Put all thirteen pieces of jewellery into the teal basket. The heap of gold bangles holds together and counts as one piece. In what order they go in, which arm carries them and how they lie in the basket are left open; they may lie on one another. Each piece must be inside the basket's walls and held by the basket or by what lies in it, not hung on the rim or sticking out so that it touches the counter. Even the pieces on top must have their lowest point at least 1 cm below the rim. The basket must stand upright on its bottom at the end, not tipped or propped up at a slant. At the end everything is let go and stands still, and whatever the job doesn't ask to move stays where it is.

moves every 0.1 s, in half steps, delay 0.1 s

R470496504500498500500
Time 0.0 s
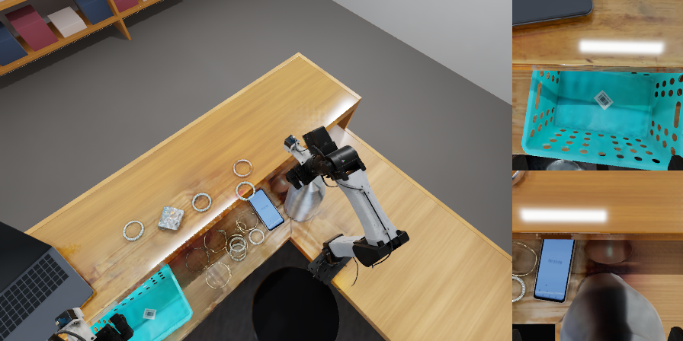C563 R534699353470589533573500568094 L403699235471589535574498567095

R440492508499494499500
R423486513499494499500
R416486514499494499500
R421488513499498499500
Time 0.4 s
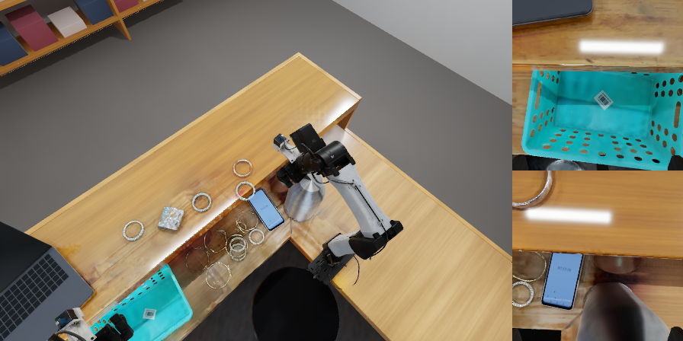C563 R525698354468590531570500572094 L403699235471589535574498567095

R419488509499498499500
R442492506
R443496508497498497500
R440500508496498496500
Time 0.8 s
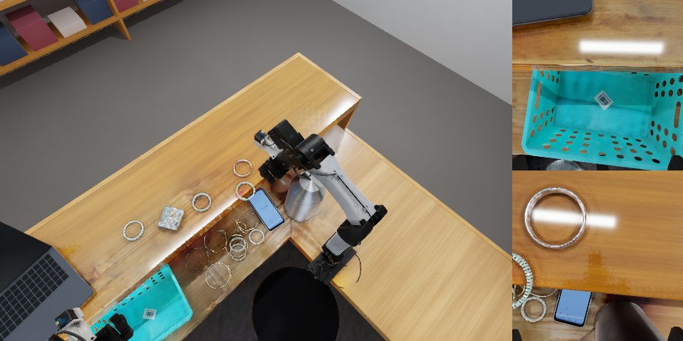C563 R511697356467590529567500574094 L403699235471589535574498567095

R432500508497496497500
R438506505496496496500
R456514504497498494500
R469514505497498494500
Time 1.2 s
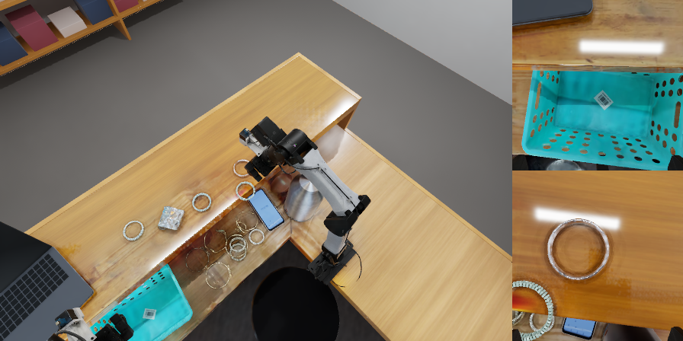C563 R500697358467590527564501577094 L403699235471589535574498567095

R476516504
R479514504
R480514503499498499500
R482510504
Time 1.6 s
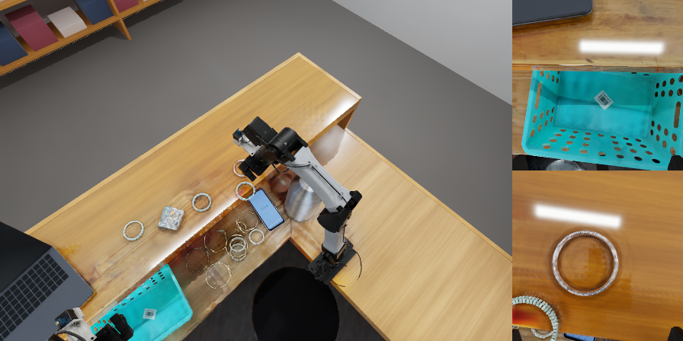C563 R497699359468591526564500577094 L403699235471589535574498567095

R480510505
R477512505500496500500
R474510505
R479508504
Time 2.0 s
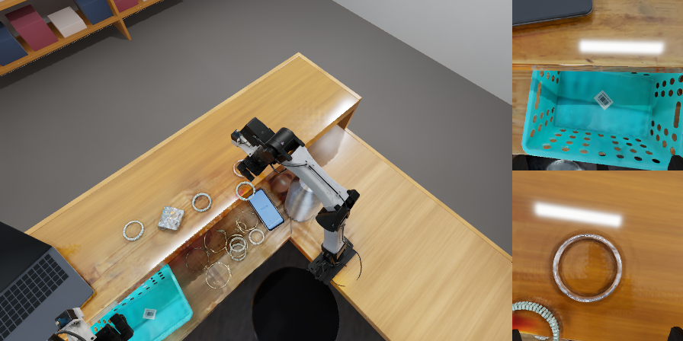C563 R495701359469592525563500578094 L403699235471589535574498567095

R483502503
R487498501
R489496500
R490498501
R489498500
R490498501
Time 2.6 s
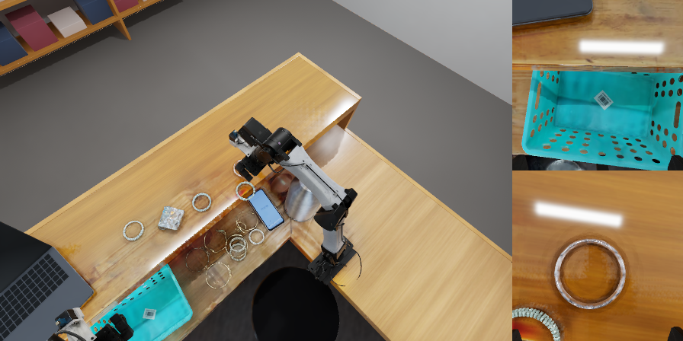C563 R494702360469592525563500578094 L403699235471589535574498567095

R493498501
hold
hold
hold
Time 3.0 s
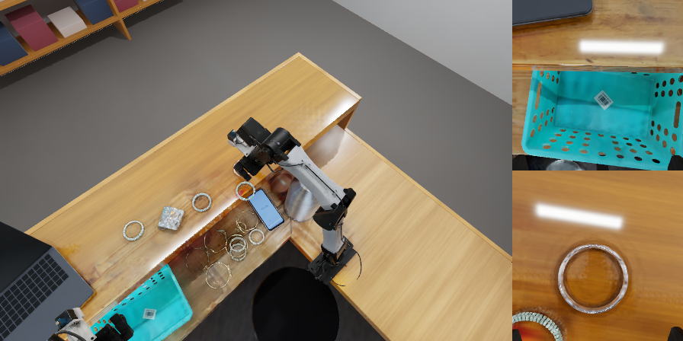C563 R493701360468591525562500578094 L403699235471589535574498567095

hold
R490522504503500503500
R480544511506500506500
R473560515506500506500
R469546519510500510500
R471518522513502516500
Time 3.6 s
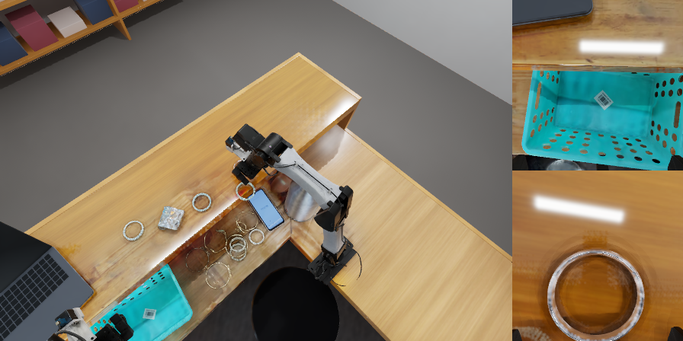C563 R490713361470593523562500579094 L403699235471589535574498567095

R477506519511502514500
R486494514511502511500
R493500510507502507500
R500500503504502504495
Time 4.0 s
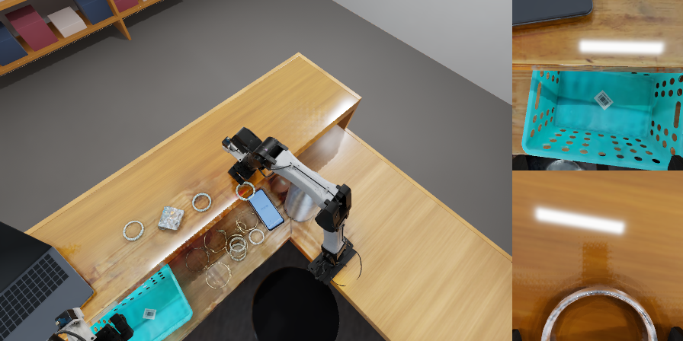C563 R486716364465590526561501579094 L403699235471589535574498567095

R507500499503502500495
R513500496501502499490
R514500495500502497490
R514500495500502497490
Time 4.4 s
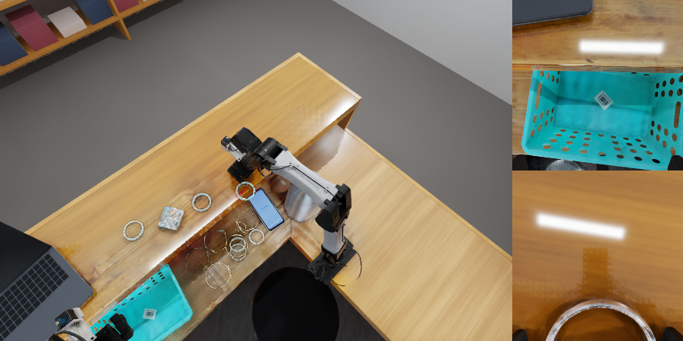C563 R484716365463589527561501579084 L403699235471589535574498567095

R514500495500502497490
R514500495500502497490
R513500496500502497490
R510500496500502497490
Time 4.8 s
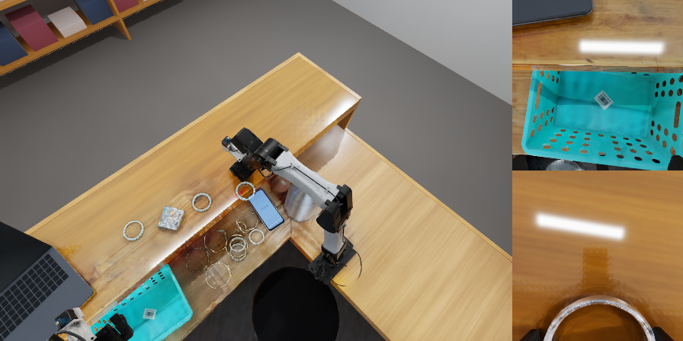C563 R485716364464589528562501579069 L403699235471589535574498567095

R507500499500500497490
R506500497499500499490
R504500499499500499495
R504500499499500499495
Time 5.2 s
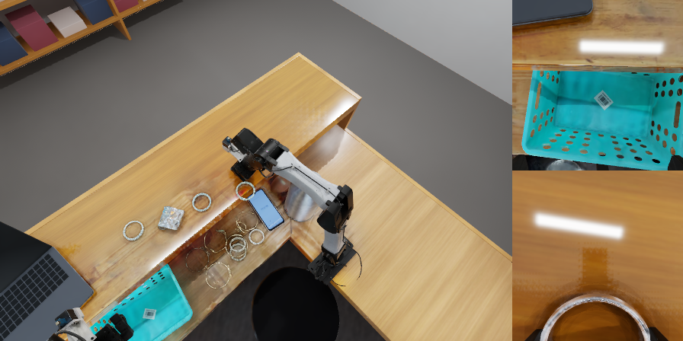C563 R486716364464589528562500578065 L403699235471589535574498567095

R503482497499500499495
R503462497499500499505
R500438500
R490424507
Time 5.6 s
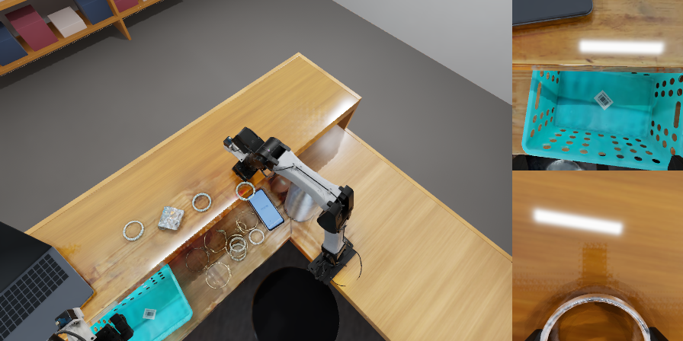C563 R487712363466590528562500578065 L403699235471589535574498567095

R489458505
R493494501
R494520500494498494500
R489518505
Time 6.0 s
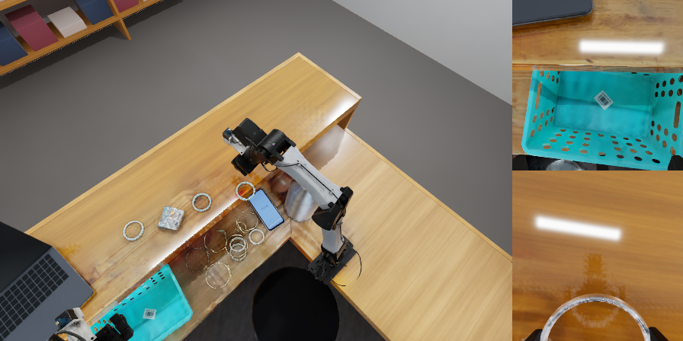C563 R488703363464589529562499578065 L403699235471589535574498567095

R484512510
R483510511
R483508511
R486500508
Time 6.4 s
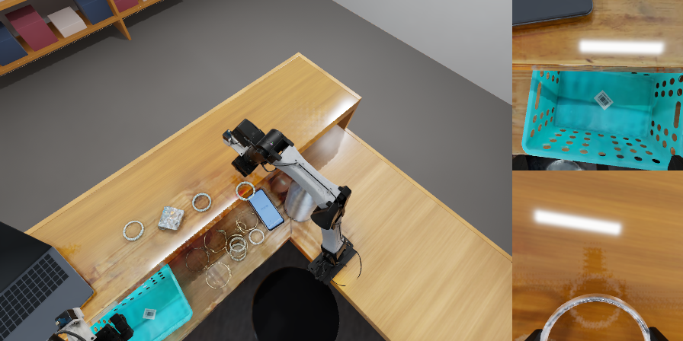C563 R488705363467590527562499578065 L403699235471589535574498567095

R489492505503500506500
R490488504504500507500
R493490501503500506500
R497492500
